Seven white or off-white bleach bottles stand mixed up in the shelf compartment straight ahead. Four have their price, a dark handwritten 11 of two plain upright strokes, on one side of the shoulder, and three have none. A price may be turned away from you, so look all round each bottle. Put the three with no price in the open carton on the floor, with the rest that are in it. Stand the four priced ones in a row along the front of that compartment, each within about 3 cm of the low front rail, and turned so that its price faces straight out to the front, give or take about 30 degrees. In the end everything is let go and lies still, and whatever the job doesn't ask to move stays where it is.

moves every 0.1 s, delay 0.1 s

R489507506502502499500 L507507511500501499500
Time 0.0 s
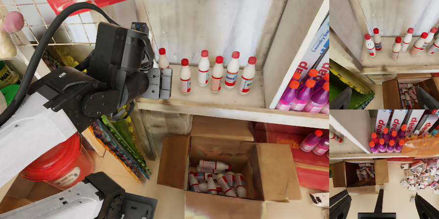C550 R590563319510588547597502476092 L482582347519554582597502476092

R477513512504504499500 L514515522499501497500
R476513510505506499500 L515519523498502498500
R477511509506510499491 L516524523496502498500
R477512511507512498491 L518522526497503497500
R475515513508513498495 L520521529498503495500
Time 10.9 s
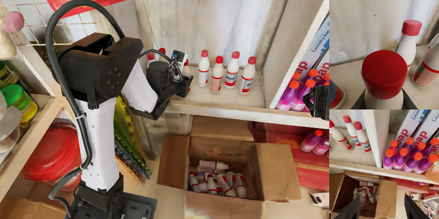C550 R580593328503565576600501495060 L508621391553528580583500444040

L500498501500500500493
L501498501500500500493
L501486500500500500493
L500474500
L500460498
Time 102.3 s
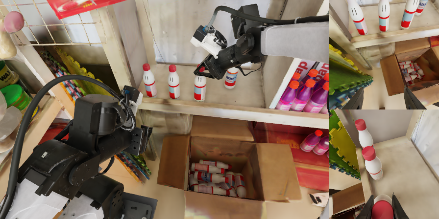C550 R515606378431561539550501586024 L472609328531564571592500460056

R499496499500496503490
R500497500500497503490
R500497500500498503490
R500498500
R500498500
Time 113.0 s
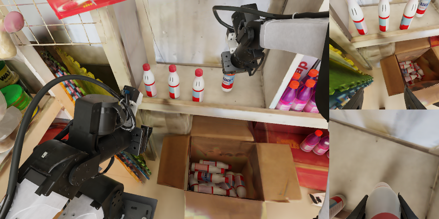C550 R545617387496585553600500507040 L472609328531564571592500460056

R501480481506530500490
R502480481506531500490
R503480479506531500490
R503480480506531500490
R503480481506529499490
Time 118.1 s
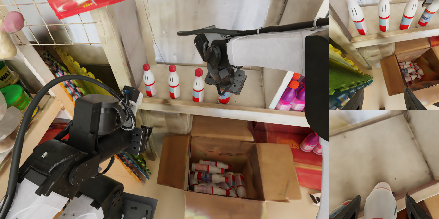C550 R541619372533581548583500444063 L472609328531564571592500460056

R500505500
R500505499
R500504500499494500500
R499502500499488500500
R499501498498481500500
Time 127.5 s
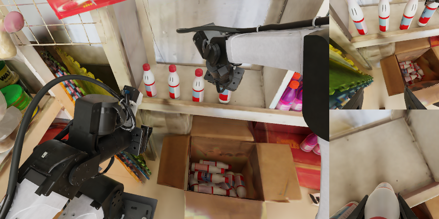C550 R541618374533581548583500444040 L472609328531564571592500460056

R502508495
R501505497499500500525
R500503498499500500525
R500501499499500500515
hold
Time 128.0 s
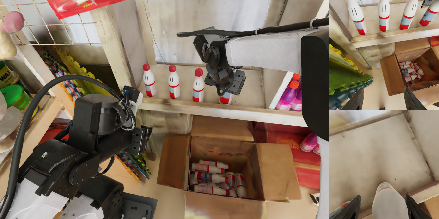C550 R541620373534581547583498444063 L472609328531564571592500460056

hold
hold
R497494495
R494487492
R489476489
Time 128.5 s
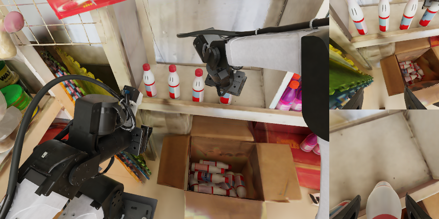C550 R541621372534582546583497444063 L472609328531564571592500460056

R487464488504500502500
R488453487507499503500
R490444486510499503500
R503453479512494502500
R515469472511490500500
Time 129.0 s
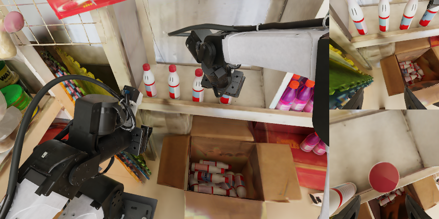C550 R537613363533583545584496447063 L472609328531564571592500460056

R517482476506491498500
R520490477505488496500
R523495476507485497500
R527496473505485496500
R526495472505483497496
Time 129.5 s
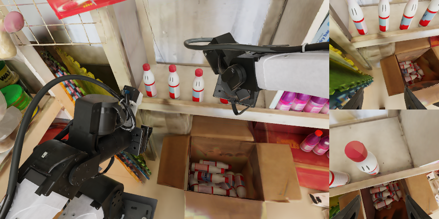C550 R542611354528577557590500456063 L472609328531564571592500460056

R524497472506481497500
R521500472505481497500
R518500475504481498500
R514500479504482499500
R511500481504483499500
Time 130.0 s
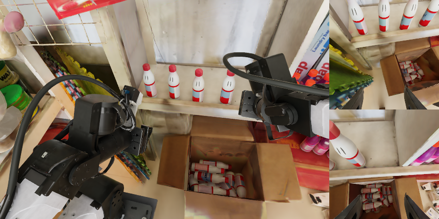C550 R555612341519571568596499473060 L472609328531564571592500460056

R506499485504485500500
R503498489503487500500
R501497491503488500500
R500497493503490501500
R500496494504491501500
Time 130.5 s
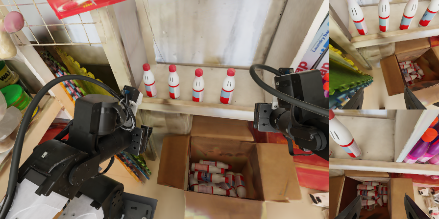C550 R560613335513569572599498485060 L472609328531564571592500460056

R500496495504492502500
R501496494504492502500
R501496495504492502500
R498495497503493501500
R496495499502494501500
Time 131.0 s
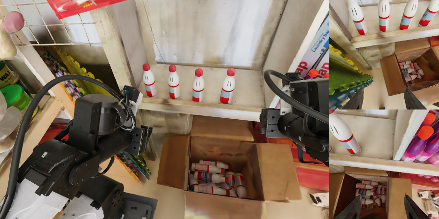C550 R562614332509567574599498490060 L472609328531564571592500460056

R496494500502495501500
R496494500503496502500
R497494500503497502500
R497494500502497502500
R498496500502497501500
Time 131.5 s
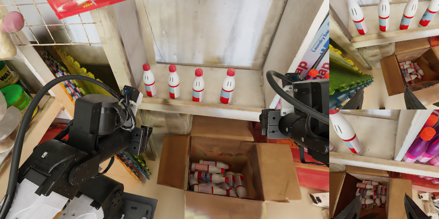C550 R562613332506567574600499493060 L472609328531564571592500460056

R498498500
hold
hold
hold
hold
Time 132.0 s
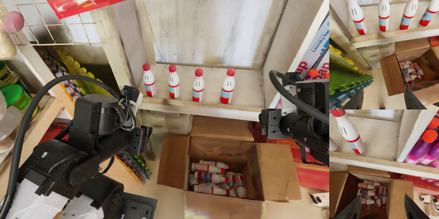C550 R561613332504566575600499495060 L472609328531564571592500460056

hold
hold
hold
hold
hold
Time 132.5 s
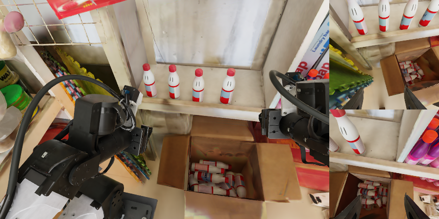C550 R561613332504566575600499495060 L472609328531564571592500460056

hold
hold
hold
hold
hold
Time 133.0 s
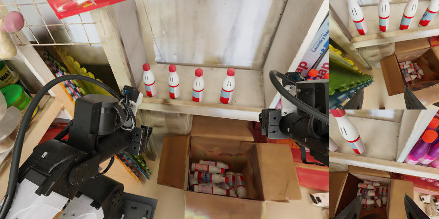C550 R561613332504566575600499495060 L472609328531564571592500460056

hold
hold
hold
hold
hold
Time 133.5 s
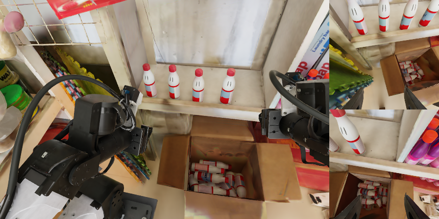C550 R561613332504566575600499495060 L472609328531564571592500460056

done
